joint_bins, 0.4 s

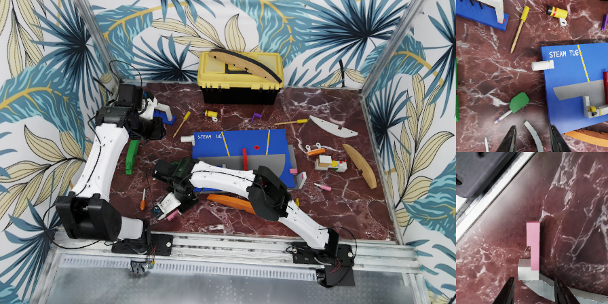R joints 71 140 122 -63 -11 -62, 127 191 35, -17 21 -96, 72 69 2, 36. L joints -2 76 78 -64 13 -7, 313 258 224, 42 -23 -88, -3 -97 24, 31. Camera -179 10 979, 50 2 -87, 5 -100 1

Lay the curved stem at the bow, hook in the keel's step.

129 129 129 128 129 128 99 128 128 128 128 128 128 85
